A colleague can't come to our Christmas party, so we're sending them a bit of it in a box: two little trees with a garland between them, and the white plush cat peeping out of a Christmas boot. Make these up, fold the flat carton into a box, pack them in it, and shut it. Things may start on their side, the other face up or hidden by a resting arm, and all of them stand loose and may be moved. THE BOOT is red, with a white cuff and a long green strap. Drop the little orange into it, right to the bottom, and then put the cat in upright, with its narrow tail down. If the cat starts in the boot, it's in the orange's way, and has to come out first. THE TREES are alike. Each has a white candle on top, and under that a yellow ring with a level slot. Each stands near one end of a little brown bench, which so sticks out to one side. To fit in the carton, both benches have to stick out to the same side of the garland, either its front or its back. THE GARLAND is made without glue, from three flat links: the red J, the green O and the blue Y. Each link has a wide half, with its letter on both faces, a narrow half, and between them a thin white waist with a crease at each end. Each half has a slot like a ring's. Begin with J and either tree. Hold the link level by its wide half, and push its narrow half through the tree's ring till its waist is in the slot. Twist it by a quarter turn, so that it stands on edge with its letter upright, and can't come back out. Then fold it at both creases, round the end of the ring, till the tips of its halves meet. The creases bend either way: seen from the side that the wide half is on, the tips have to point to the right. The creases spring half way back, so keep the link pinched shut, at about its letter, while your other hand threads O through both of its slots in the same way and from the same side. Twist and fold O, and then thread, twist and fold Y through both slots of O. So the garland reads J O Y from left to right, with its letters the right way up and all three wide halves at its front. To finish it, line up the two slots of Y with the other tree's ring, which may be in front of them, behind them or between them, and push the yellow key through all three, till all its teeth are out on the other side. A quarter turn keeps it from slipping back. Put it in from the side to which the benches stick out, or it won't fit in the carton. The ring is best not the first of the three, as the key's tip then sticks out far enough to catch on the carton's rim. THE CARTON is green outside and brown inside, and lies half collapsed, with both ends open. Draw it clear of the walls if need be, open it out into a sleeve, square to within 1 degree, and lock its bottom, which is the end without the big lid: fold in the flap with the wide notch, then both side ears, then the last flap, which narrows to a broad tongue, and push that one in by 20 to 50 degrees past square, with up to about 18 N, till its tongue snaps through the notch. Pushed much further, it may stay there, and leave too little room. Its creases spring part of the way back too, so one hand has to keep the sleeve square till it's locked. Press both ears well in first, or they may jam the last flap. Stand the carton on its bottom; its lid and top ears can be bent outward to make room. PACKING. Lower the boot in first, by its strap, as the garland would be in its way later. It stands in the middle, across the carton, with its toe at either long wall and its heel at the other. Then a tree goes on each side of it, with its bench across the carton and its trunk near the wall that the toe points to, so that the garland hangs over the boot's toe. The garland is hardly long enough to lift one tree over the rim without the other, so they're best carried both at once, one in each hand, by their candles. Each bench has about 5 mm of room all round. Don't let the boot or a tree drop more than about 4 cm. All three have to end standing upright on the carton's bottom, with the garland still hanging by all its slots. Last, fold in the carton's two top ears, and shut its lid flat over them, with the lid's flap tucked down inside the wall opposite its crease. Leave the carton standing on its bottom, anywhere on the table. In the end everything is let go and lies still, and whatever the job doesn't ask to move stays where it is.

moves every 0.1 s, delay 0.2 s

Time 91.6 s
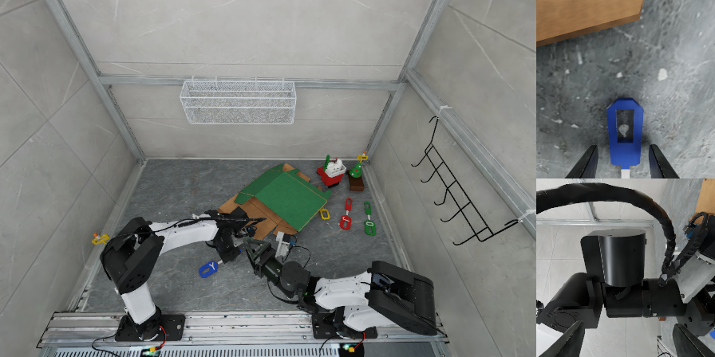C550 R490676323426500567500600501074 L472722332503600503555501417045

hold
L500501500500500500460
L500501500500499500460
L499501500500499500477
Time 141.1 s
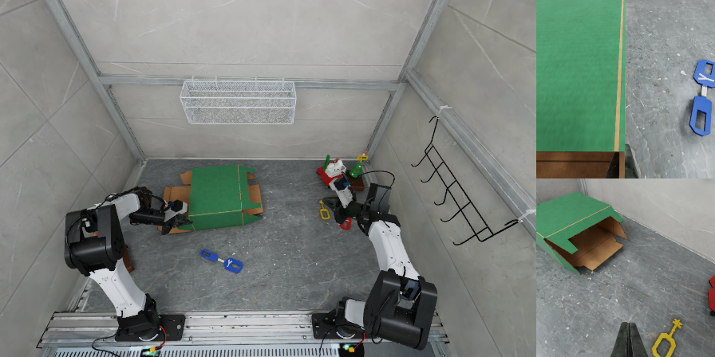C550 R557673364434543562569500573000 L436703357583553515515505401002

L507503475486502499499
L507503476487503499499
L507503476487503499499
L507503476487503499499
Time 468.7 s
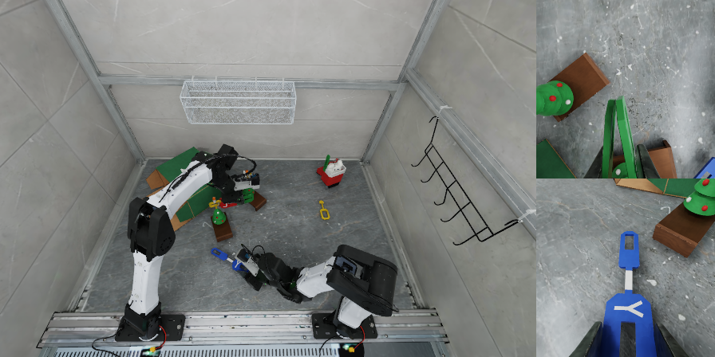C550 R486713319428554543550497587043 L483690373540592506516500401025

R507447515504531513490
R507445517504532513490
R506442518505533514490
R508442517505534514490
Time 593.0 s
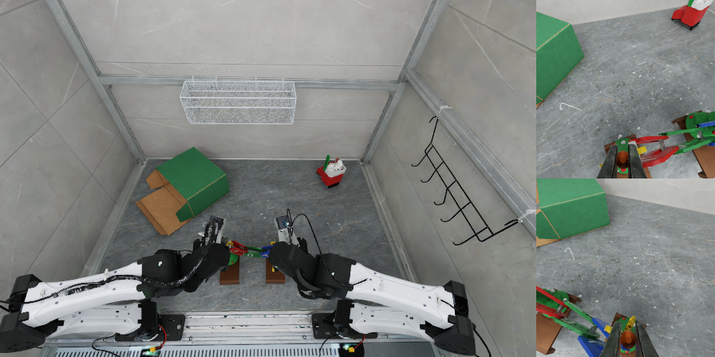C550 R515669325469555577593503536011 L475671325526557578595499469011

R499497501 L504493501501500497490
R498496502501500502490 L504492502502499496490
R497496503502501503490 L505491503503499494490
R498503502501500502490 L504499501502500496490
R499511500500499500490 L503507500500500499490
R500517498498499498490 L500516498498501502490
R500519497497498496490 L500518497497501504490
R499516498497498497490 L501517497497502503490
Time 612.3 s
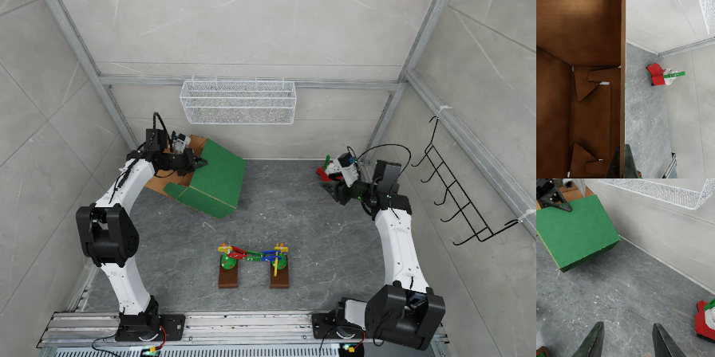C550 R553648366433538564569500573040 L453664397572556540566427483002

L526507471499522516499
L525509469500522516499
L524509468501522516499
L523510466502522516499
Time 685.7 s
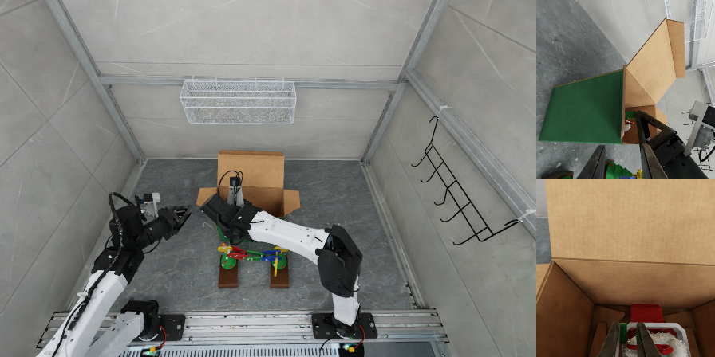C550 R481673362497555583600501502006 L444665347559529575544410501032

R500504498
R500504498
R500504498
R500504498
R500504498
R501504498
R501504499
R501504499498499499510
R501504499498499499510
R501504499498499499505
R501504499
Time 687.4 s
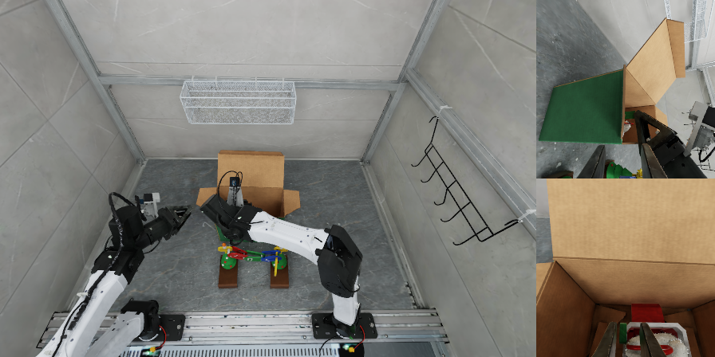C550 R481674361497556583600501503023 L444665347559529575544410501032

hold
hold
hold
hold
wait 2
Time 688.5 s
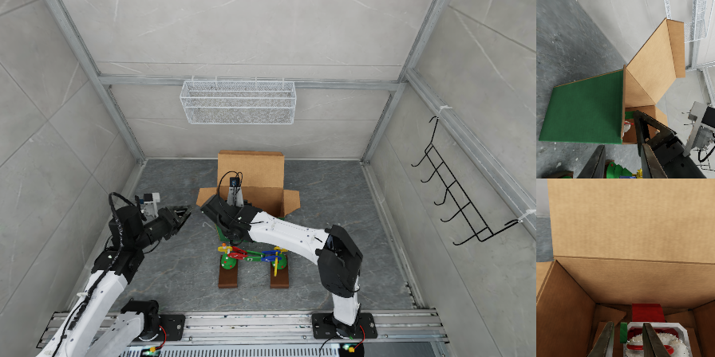C550 R481674361496556583600502503023 L444665347559529575544410501032

R501490495 L507502492502501508500
R501479492 L513504484504503516500
R502468488 L517505477505504522500
R501458486 L514506476506503526500
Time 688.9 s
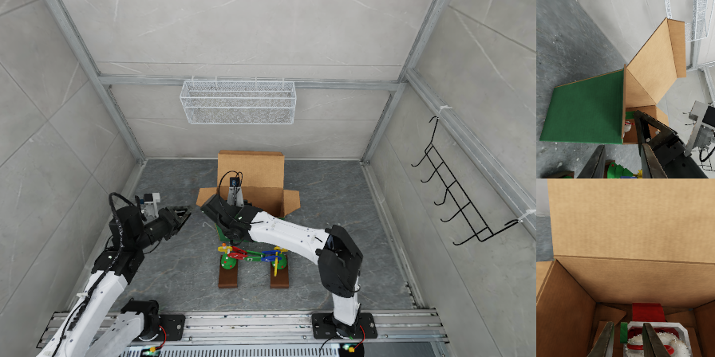C550 R481674361496557582600501504024 L447665345559531574548412498032

R505454483502501502500 L510507479506500528505
R512456480503501503500 L508509480506499529505
R523468474503500504508 L503509484506498528505
R530478471504499504508 L498508487506496525500
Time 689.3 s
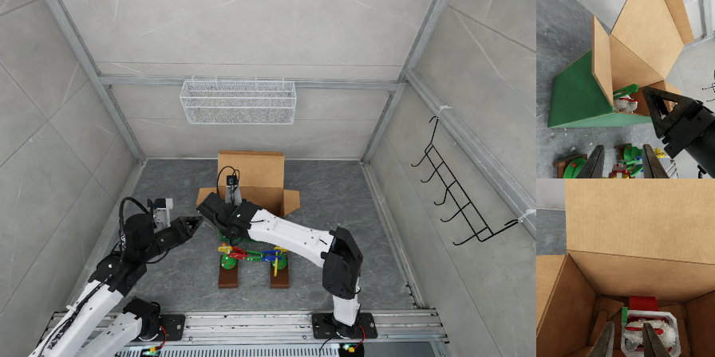C550 R482666354496560580600497507025 L457666335558541570568428486037

R534489470503499503500 L496506490506495523500
R531493472503498504506 L497504490506496522500
R527493473504498505506 L498504491505496521500
R526493473504497506500 L498503492505496521500
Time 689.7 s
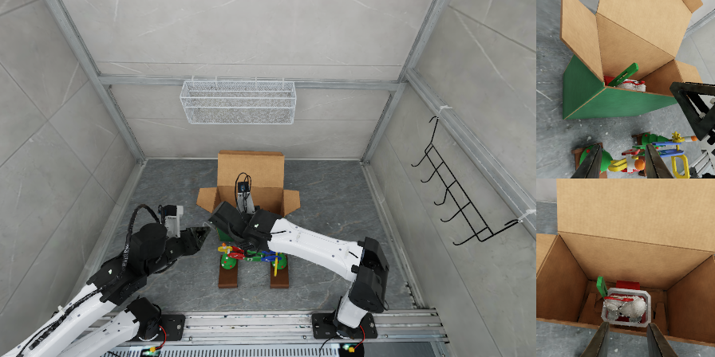C550 R493665345494560579599496511034 L460668329552546571579442480039

R515489482504499506500 L495504496504495516500
R513489484504499507507 L494504497504495515500
R514492483504498506507 L495502496504496515500
R521498478503497504500 L499501494505497516500
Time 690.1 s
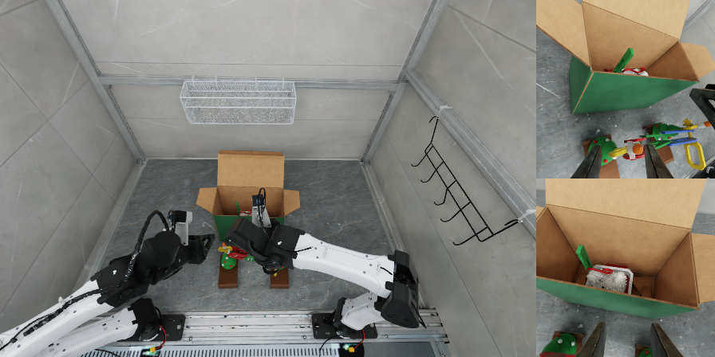C550 R501665337489560579599497516040 L462669326546551572586455477039

R522495477503497505500 L501501493505498516500
R523495476503496505500 L500503491505497518506
R524499474502496504500 L500502490506497519506
R523501476502496503500 L500501490506497518500
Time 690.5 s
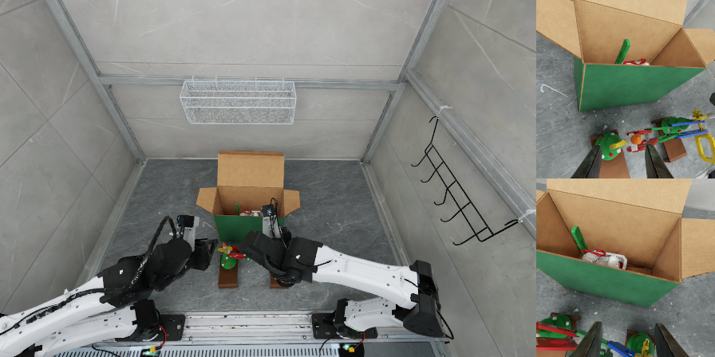C550 R509668328484560578598498522043 L466670322541555573591469472041

R519501480502496503500 L497501493506495516500
R515501485502497503500 L494500496505494514500
R512501488502498502500 L493499498505495512500
R508499491501499502500 L492498500504495510500
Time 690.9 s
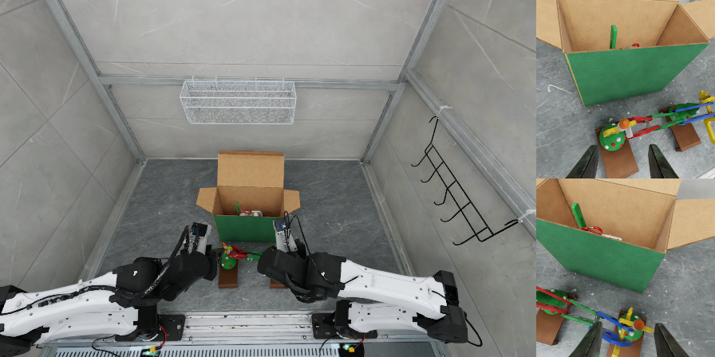C550 R517670320477560577596498530043 L470672317534559573594485469044

R506498493501499502500 L492497500504496508500
R506497495502500503500 L494497500504496507500
R505497495502500503500 L494498500504497506500
R505496495502500503500 L495498500504497506500
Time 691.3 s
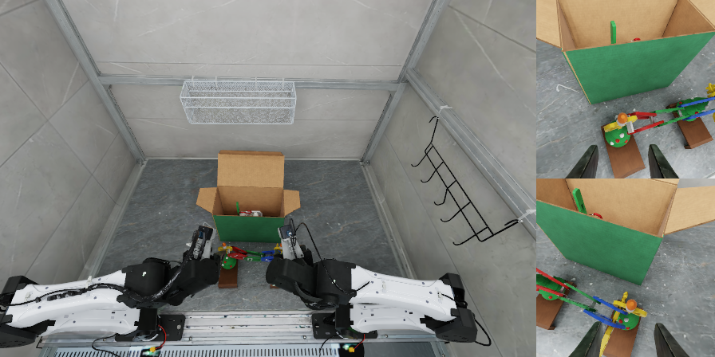C550 R520672316474561575594498534043 L470672316529560574595493469044

R504495496502500503500 L495498500503497506500
R504495497502501503500 L495497500503497506500
R503494500502502503500 L494497502503496505500
R501494501502502503500 L493497503503496503500
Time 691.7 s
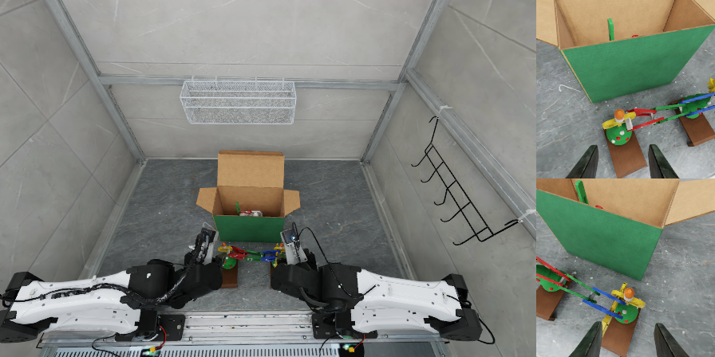C550 R521673314472561574593498536043 L471672315528560575595496468044

R500494502502502503500 L493497503503496503500
R500493502502502503500 L493497503503497503500
R499493503502502503500 L494497503503497503500
R499492503502502503500 L494497503503497503500
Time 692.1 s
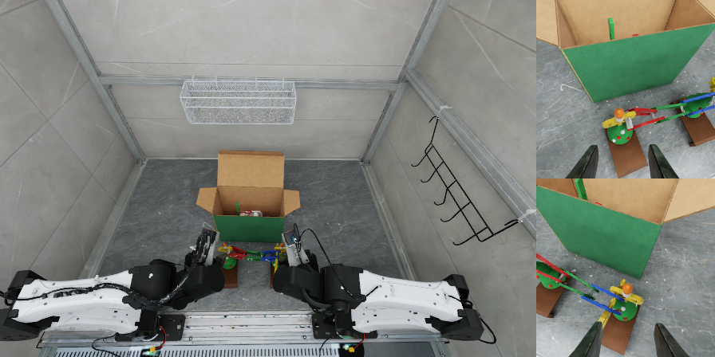C550 R522673314472561574593498536043 L471672315527560575595497469044

R499493503502503503500 L494497503503497503500
R499492503502503503500 L494497503503497503500
R499492503503503503500 L494497503503498503500
R499492503503503503500 L494497503502498503500
R498492503503503504500 L495497502502498502500
R498492503503503503500 L495497502502498502500
R499492503503503503500 L496497502502498502500
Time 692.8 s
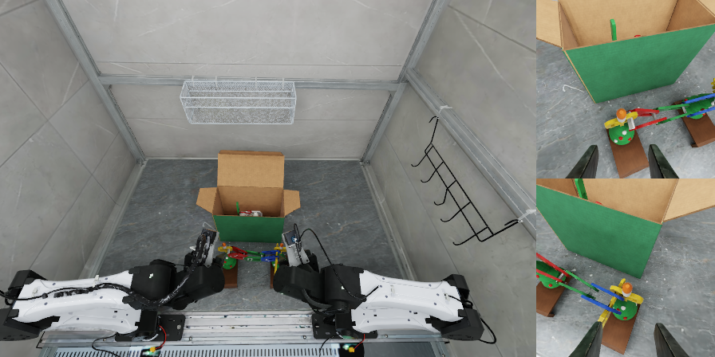C550 R522674314472561574593498537043 L470672315526560576595498470044

R499492503503503503500 L496497502
R499492504503503503500 L496497502
R499492504503503503500 L496498502
R499492504503503503500 L496498502
R499492504503503503500 L497498502
R499492504503503503500 L497498502
R499492504503502503500 L496498502
R499492503503502503500 L496498502
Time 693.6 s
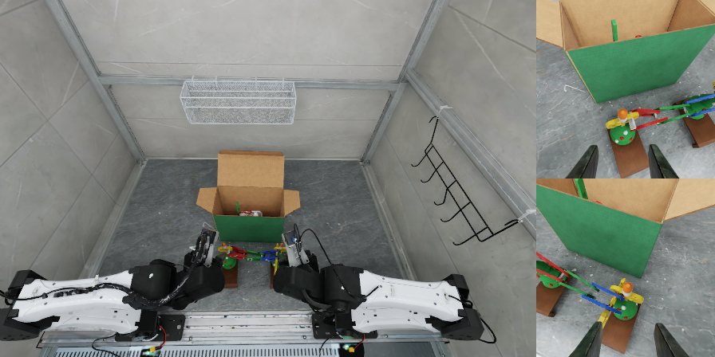C550 R522674314472561574593498536043 L470672315525560576595498470044

R498493503502502503500 L496497502
R498493502502502503500 L496497502
R498493502502501503500 L496498502
R498493502502501502500 L496497502
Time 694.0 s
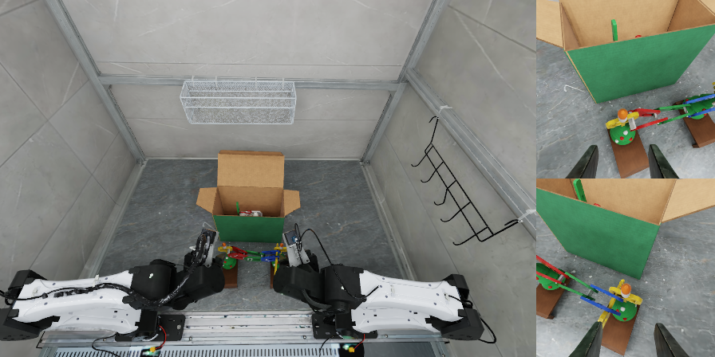C550 R522673314473561575594499535043 L470672315525560576595498470044

R495500510 L500504510
R492505516 L503509516
R491508518 L504511517
R488509515 L505516516
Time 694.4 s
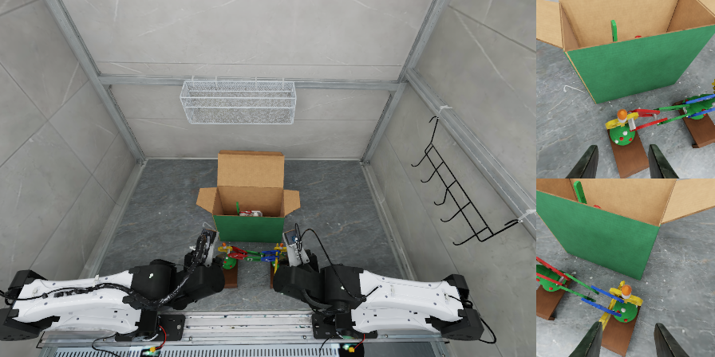C550 R522674316474560576594499533043 L471672317525559577596498471044

R486506512500497503500 L506515513
R486505511500497503500 L507513512
R487505509500497503500 L506512510
R488502505500497502500 L504510507
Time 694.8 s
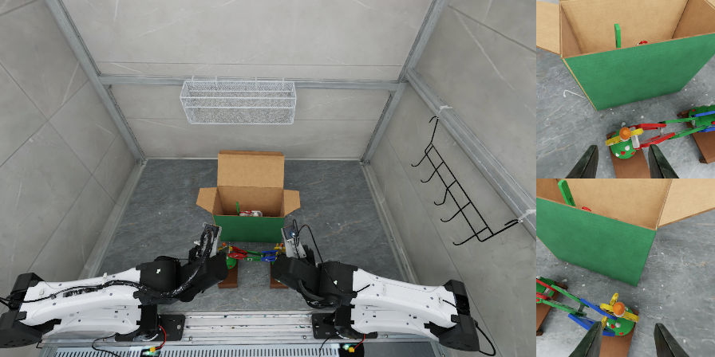C550 R521678321476559577595498532043 L472675322523559578596499472044

R489502505500497502489 L503510506500502501488
R490502506500497502489 L502511506500502502488
R492503508500498502493 L502511508500501502493
R492504508 L502512508
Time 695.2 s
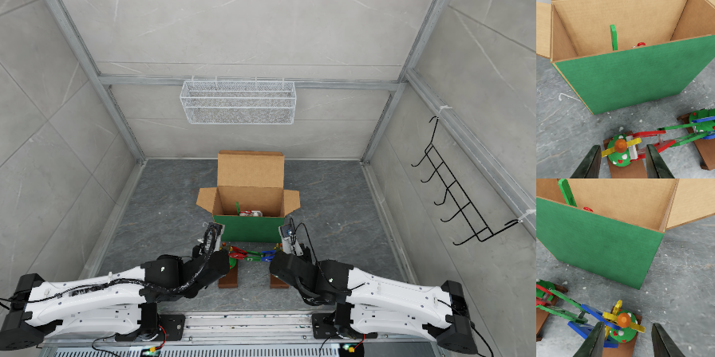C550 R519679323475559576595499532033 L473677323525558578596498471033

R492502505500498502500 L501510506
R492501503500497502500 L500509504
R493499501500497502500 L500507502
R494499501 L499507502
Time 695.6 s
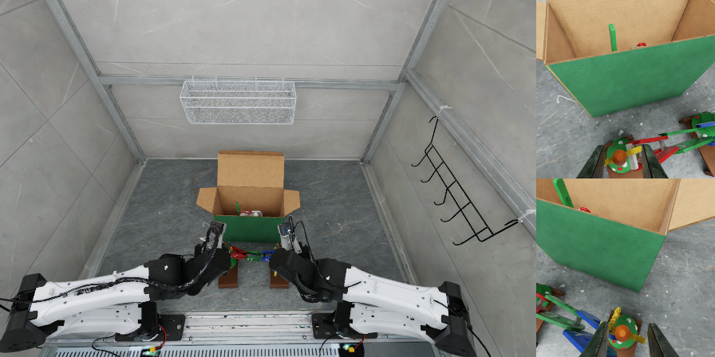C550 R519680324475559576595498532032 L474678325525558578596498471033

R495499501 L498507501
R495499501 L498507501
R495499501 L498507501
R495499501 L498508501
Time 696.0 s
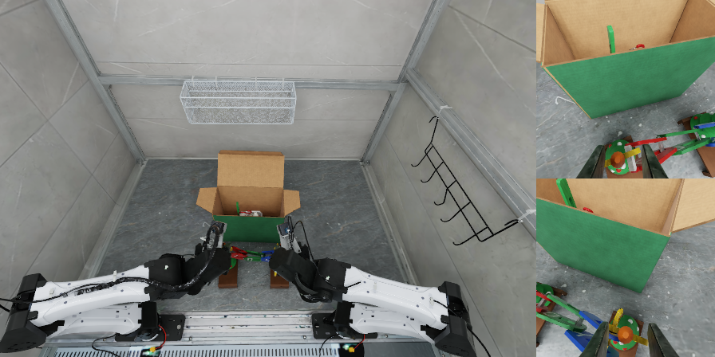C550 R518680324474559576594498533032 L474678325525558578596498471033

R496499501 L498507501
R496499501 L498508501
R496499501 L498507501
R496499501 L498507501
R496499500 L498507501
R496499500 L498507501
R497500500 L498507501
R498500500 L498507501
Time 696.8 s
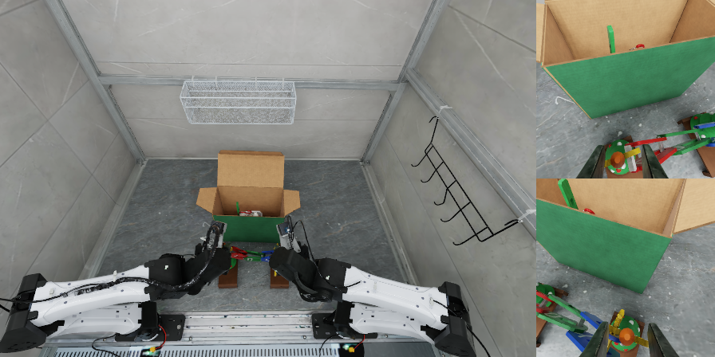C550 R518680325473559576594499534032 L474678325525558578596498471033

R498500500 L498505501
L499502501
hold
hold
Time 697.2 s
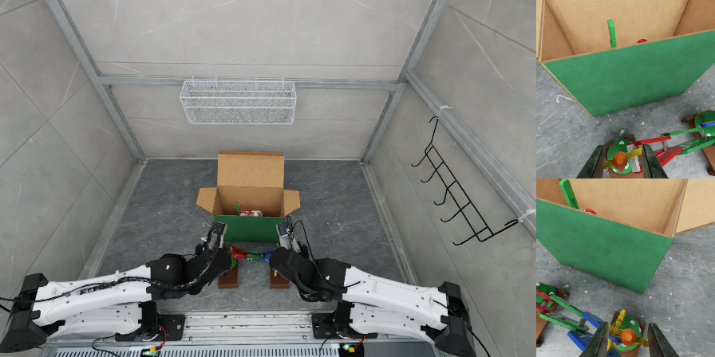C550 R518680324473559576594499534032 L474679325524559577596500471033

hold
R499500500500500501483 L500501500500500500484
R499500500500500500483 L500501500500500500484
R500500500500500500491 L500501500500500500491
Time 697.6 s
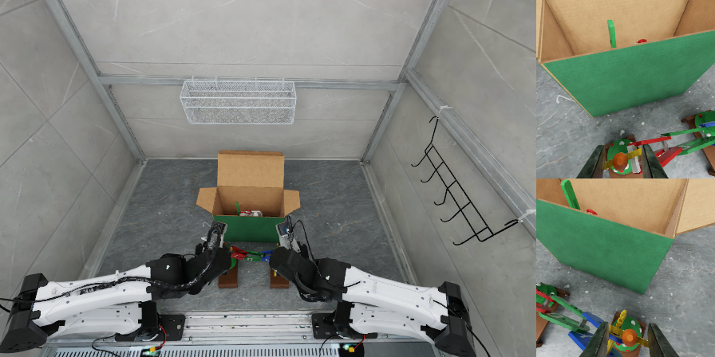C550 R517680324472559576594500534025 L474679325524559577596500470026

hold
hold
hold
R500500500500500500484 L499500500499500500483
R500500500500500500484 L499500500499500500483
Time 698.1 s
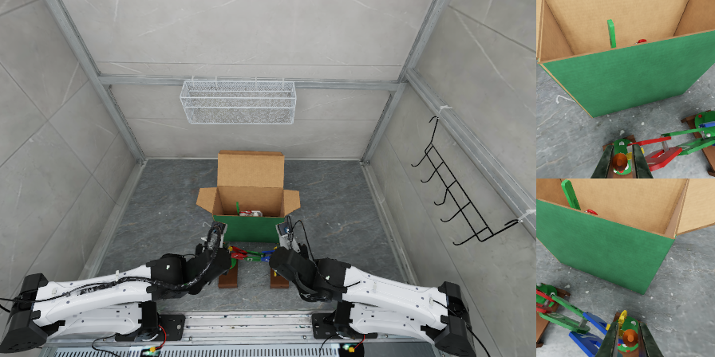C550 R517680325472559576594500534016 L474680325524559577596500470017

R500500500500500500490 L500500499500500500490
R500500500500500500490 L500500499500500500490
R500500500500500500490 L500500499499500500490
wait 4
R499483501501501502490 L500483500500500499490
R498465502502501503490 L501465501501500497490
R498448503502501504490 L501448502502499496490
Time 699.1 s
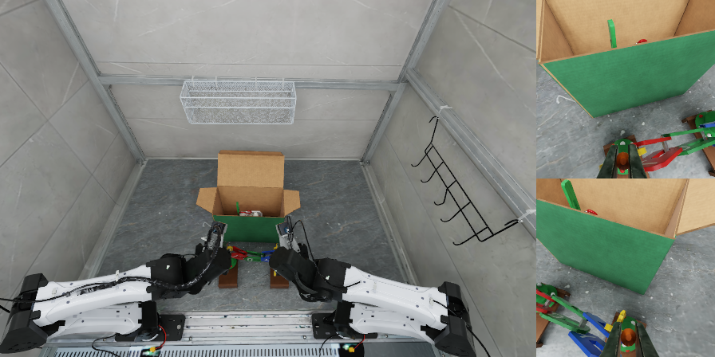C550 R517680325472559576594500534011 L474680326524559577596500470011

R496432505504502507490 L502433505505498493490
R495426507506503508490 L500428509506497492490
R496429508506503507490 L497431510506497493490
R497436509504503504490 L494436511505498496490
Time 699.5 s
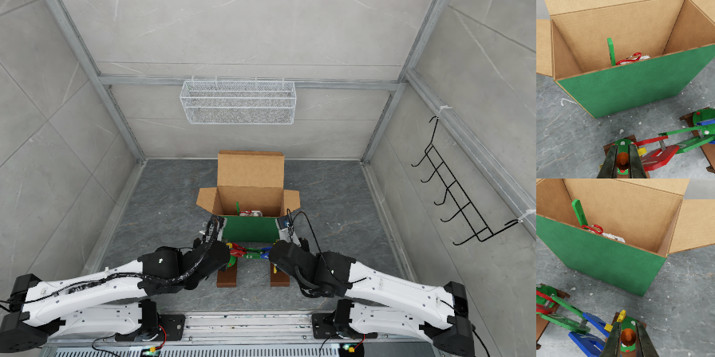C550 R516666325471559575594502535011 L475666325526559576595498469011

R498438510504503503490 L493438511505500498490
R498437510504503503490 L493438511505501498490
R497437509504502503490 L492437511505502498490
R497436509504502503490 L493437510505502497490
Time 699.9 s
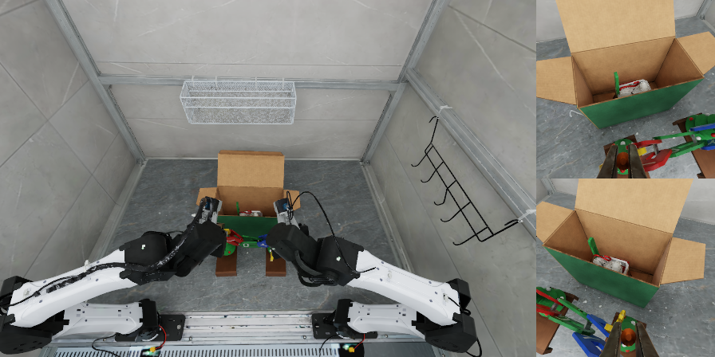C550 R513651327471558576594502534011 L473650329526558577595497470011

R497437509503501503490 L493437510504503497490
R498439509503501503490 L493438509504503497490
R498441508503501503490 L493439509504503497490
R500449512503501503490 L494446512505503498490
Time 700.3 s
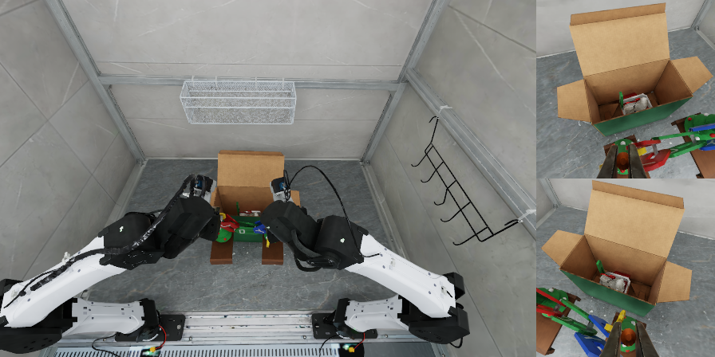C550 R510634330471557577594502534011 L471634332527558577595497469011

R501456516503501502490 L494454516505503498490
R503469525 L496467525505503499490
R503476530 L498475531504503499490
R503484536503499502490 L502481536505503498490
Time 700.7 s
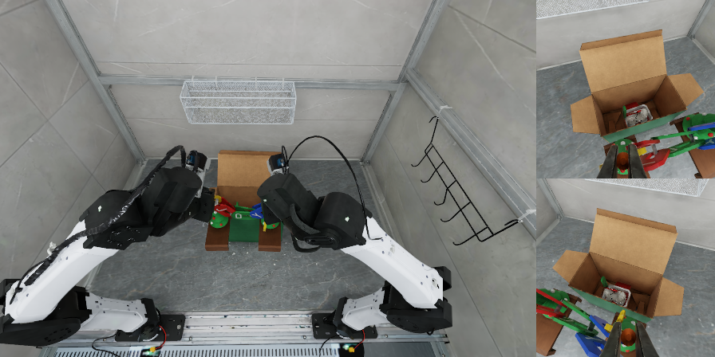C550 R509623336473557577595502532011 L469623338527558577595498468011

R500486539504498502490 L505482539506504497490
R497484541505497504490 L507482541507504496490
R493480543507496506490 L509477544509504494490
R491476541508496508490 L510473543511504493490
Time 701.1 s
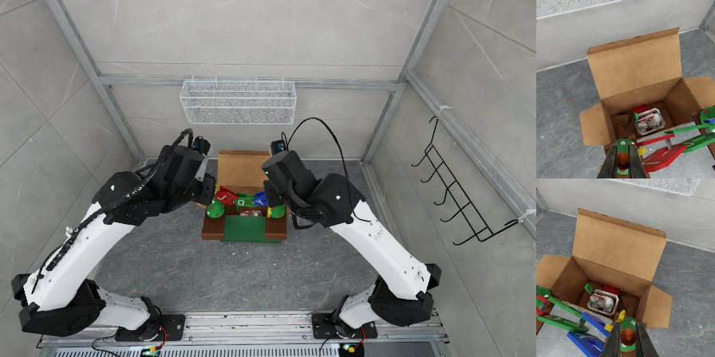C550 R512627348478563575595497530011 L467628349523564573595502468011

R491474537509496508490 L509470538512504492490
R491472531509496508490 L509469532512504492490
R491470520510496508490 L508468522512503493490
R492470517510497508490 L507469519511502493490
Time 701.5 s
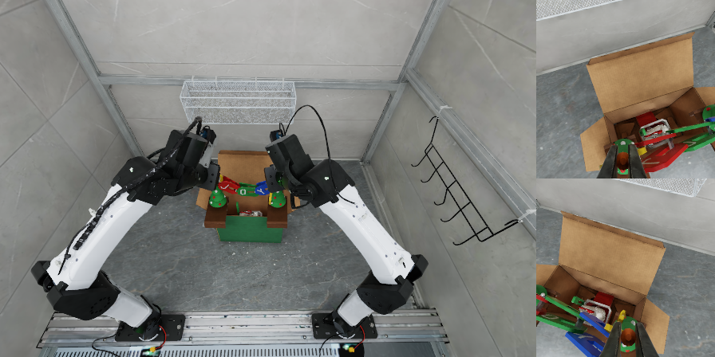C550 R512629359478565573595497532011 L468630361524565572594502466011

R493470515510498508490 L507469518511502493490
R494471517509499508490 L505469519511501493490
R495471518509500508490 L504469518511501494490
R495471516509499508490 L504470516512501494490
